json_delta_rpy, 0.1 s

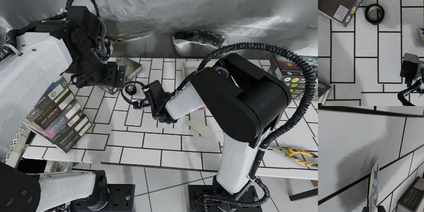R 370 -4 35, 76 0 -65, 64 3 76, 8. L 297 171 218, 46 -4 -89, -8 -100 0, 94. Camera -83 -4 580, 62 2 -79, 1 -100 -2

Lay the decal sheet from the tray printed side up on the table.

{"right": {"position": {"x": -0.2, "y": 0.3, "z": -0.1}, "grip": 0.05}, "left": {"position": {"x": 0.0, "y": -0.2, "z": 0.4}}}
